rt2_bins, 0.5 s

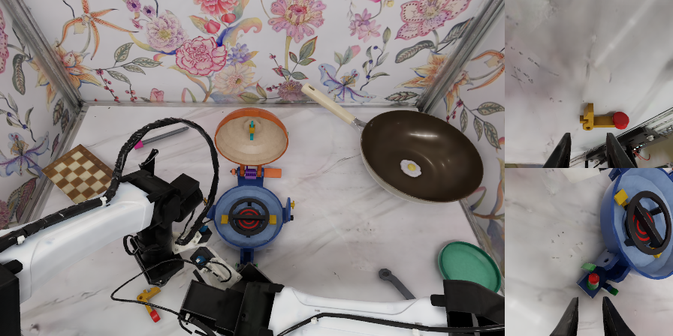R 180 21 61, 58 7 -81, 63 -67 39, 25. L 187 193 62, -23 16 -96, -79 -60 9, 35. Camera 8 8 696, 58 -1 -81, 0 -100 1

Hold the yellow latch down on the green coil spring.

0 129 128 128 128 127 128 189 128 128 128 127 128 129 159
